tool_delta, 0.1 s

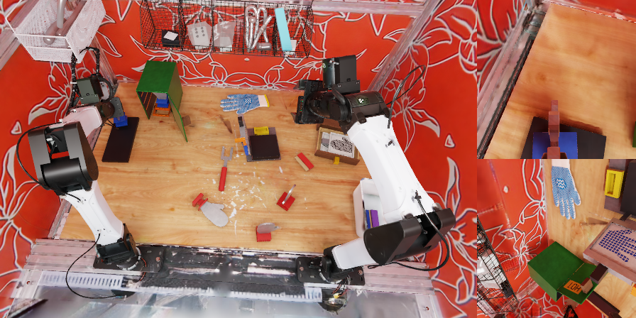R 174 536 502, -32 67 67, -4 70 -71, 64. L -448 740 648, -18 68 71, 97 0 25, 5. Camera 857, 2 86 50, 100 -2 0

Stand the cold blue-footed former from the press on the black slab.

R500500500500500500501 L489499509501499501495
